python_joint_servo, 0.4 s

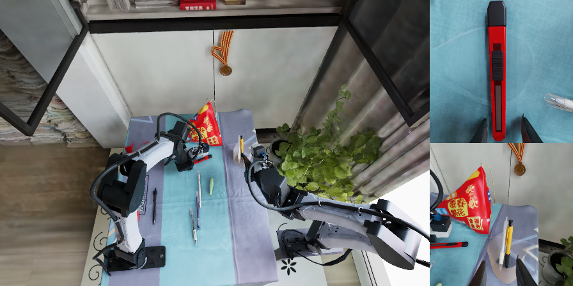R joints 50 68 23 27 33 10, 291 -110 167, 93 26 -25, 27 -96 0, 29. L joints -25 114 75 -43 10 46, 347 124 17, 7 -22 -97, -95 -31 0, 33. Camera -95 32 933, 51 -3 -86, -8 -100 -1
right.servo_j([0.876, 1.187, 0.409, 0.467, 0.584, 0.174])
right.gripper.move(0.029)
left.servo_j([-0.435, 1.989, 1.316, -0.747, 0.177, 0.809])
left.gripper.move(0.033)

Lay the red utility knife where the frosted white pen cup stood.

right.gripper.move(0.030)
left.servo_j([-0.437, 1.926, 1.432, -0.925, 0.174, 0.810])
left.gripper.move(0.034)
